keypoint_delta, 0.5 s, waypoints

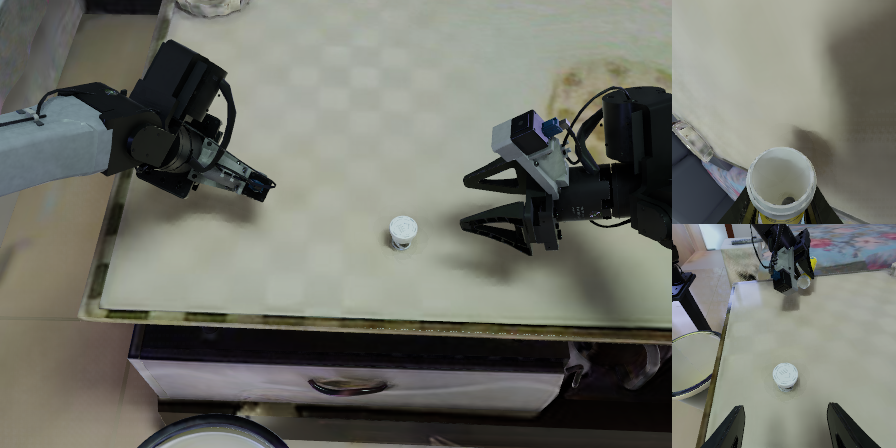R 151 616 453, -92 35 16, 18 2 98, 59. L -180 677 575, 2 80 60, -43 55 -71, 31. Camera 718, 0 82 57, 100 0 0

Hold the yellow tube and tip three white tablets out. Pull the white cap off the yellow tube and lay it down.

R500502500499502497502502505 L500501500513484522487518478
